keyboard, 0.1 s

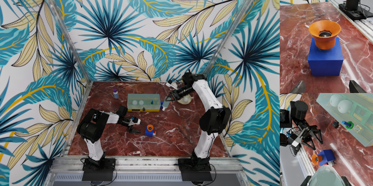R 199 652 459, -74 67 -8, 54 66 52, 40. L 12 831 330, 91 35 -23, -25 1 -97, 61. Camera 889, 1 78 62, 100 -1 0

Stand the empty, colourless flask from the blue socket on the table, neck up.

R> a3 s5 k4 e2 x6 L> d2 r13 s1 i3 q1 l1 x1
